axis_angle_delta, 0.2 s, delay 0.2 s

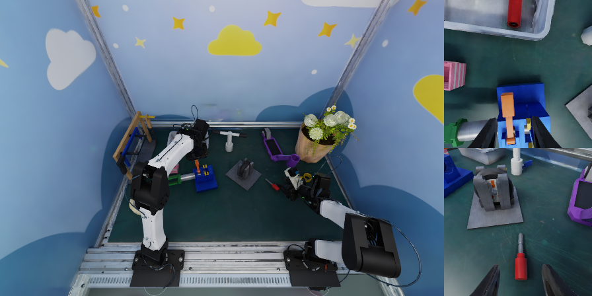R 307 -242 89, 68 56 -48, 64 -77 0, 44. L 424 173 145, 36 5 -93, 22 -98 3, 40. Camera -142 54 870, 65 0 -76, 0 -100 0

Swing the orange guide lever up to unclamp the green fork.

right position: 0.0 0.0 0.0; rotation: -0.14 -0.92 0.37 0.1; gripper: 4.2
left position: -1.3 0.7 -1.1; rotation: 0.63 0.54 0.57 2.9; gripper: 3.9
